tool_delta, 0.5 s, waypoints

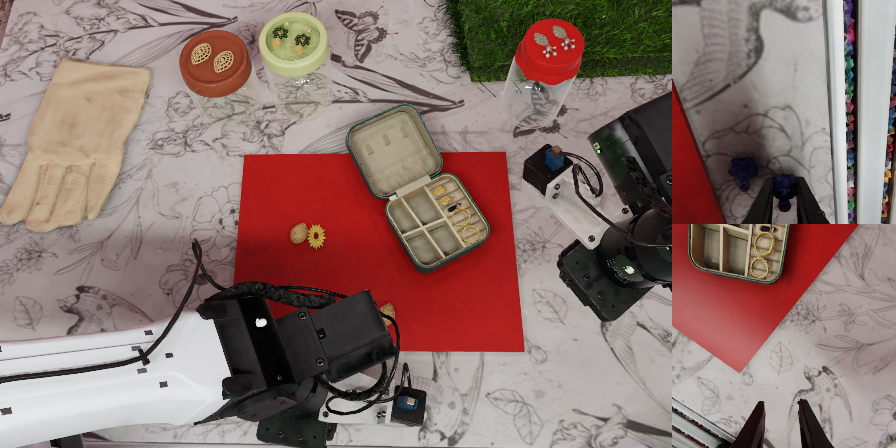R 204 607 201, -15 97 19, 78 0 62, 26. L -54 692 87, 16 99 -4, -18 -1 -98, 17. Camera 720, -5 92 39, 100 6 0

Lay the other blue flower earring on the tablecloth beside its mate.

R500500500500500500499 L505499510498496500498
